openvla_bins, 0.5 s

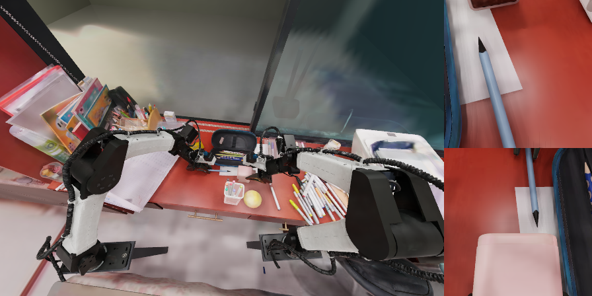R 113 104 622, -74 29 61, 12 -83 54, 49. L -61 101 678, 69 61 39, -36 76 -54, 20. Camera 637, 4 -55 -83

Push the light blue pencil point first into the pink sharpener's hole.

127 128 129 128 128 129 103 128 128 128 128 128 128 53
